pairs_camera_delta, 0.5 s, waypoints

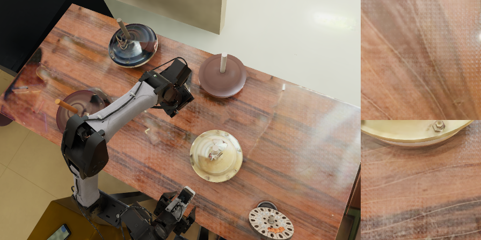R 12 266 741, 49 -26 83, 78 57 -28, 73. L 8 -54 850, 32 19 93, 76 -64 -13, 59. Camera 851, -12 -27 -96

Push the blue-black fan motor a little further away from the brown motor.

R: position x=+21 y=-80 z=+38 rotation rx=+13.9 ry=+11.6 rz=+6.4 grip=+1 | L: position x=-29 y=-162 z=+42 rotation rx=+31.5 ry=-12.1 rz=+16.6 grip=-29
